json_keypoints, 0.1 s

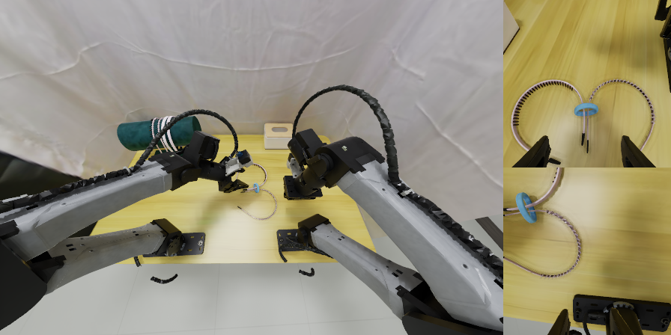R 120 -172 130, 10 12 -99, 4 -99 -12, 36. L 193 -13 123, 14 -75 -65, -98 -18 0, 63. Camera -58 -28 569, 55 -3 -83, -4 -100 1
{"right": {"points": [107.2, -185.9, 248.8, 118.4, -144.0, 133.5, 120.8, -199.3, 127.1]}, "left": {"points": [176.3, 76.9, 200.4, 152.1, -20.7, 122.8, 234.0, -5.3, 122.6]}}

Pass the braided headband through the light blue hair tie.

{"done": true}
